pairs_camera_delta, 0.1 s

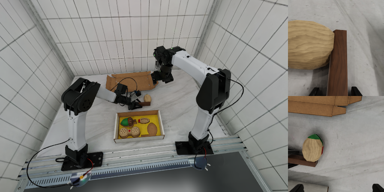R 104 -87 727, -9 42 90, 97 -16 18, 80. L -27 65 823, 84 28 46, 14 71 -69, 36. Camera 675, 0 -66 -75

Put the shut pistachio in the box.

R: position x=-47 y=+37 z=+25 rotation rx=-9.6 ry=+6.2 rz=+2.6 grip=+1 | L: position x=-20 y=-24 z=-32 rotation rx=+0.8 ry=+2.2 rz=+0.1 grip=+1
